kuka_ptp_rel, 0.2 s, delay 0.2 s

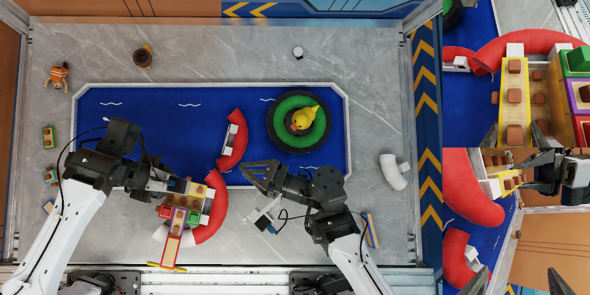R joints 17 84 37 22 -51 -101, 313 -73 173, 32 91 -25, 22 18 96, 62. L joints -18 103 82 -70 41 84, 281 100 144, -19 -62 -76, -97 22 7, 31. Camera 301 -10 860, 10 -1 -100, 1 -100 1

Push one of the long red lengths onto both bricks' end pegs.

R: PTP_REL {A1 0.06, A2 -0.03, A3 -0.04, A4 0.03, A5 0.07, A6 0.04}
R: GRIP(62.3)
L: PTP_REL {A1 -2.48, A2 0.05, A3 -4.78, A4 6.48, A5 1.19, A6 -1.43}
L: GRIP(0.0)
